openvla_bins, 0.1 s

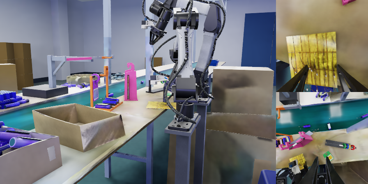R 81 -280 1336, -43 82 38, 49 -14 86, 20. L 135 38 1139, -40 92 7, 17 0 99, 73. Camera 258, 0 -98 -18

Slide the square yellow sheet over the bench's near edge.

128 128 128 128 128 128 53 127 129 125 128 131 129 203
